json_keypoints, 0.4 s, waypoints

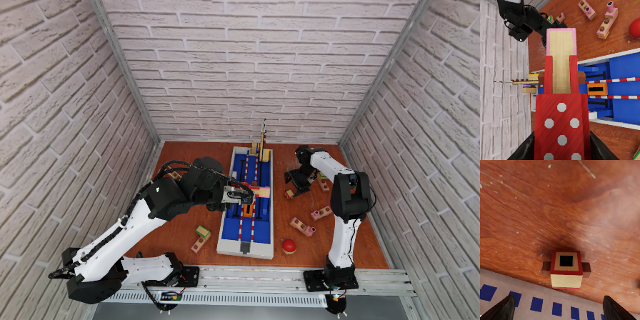R 378 -202 60, -9 25 -96, -90 -44 -4, 78. L 198 69 347, 48 -57 -67, -78 7 -62, 46. Camera -118 50 890, 63 1 -78, 2 -100 1
{"right": {"points": [388.0, -232.3, 175.7, 421.5, -180.9, 61.7, 334.0, -224.0, 58.3]}, "left": {"points": [140.3, 137.3, 426.9, 172.3, 71.6, 326.1, 223.7, 66.7, 367.2]}}

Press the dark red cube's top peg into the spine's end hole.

{"right": {"points": [385.4, -233.3, 166.4, 415.8, -183.0, 50.9, 328.3, -226.2, 50.3]}, "left": {"points": [140.4, 137.4, 426.6, 190.0, 69.9, 340.1, 205.7, 68.4, 352.6]}}
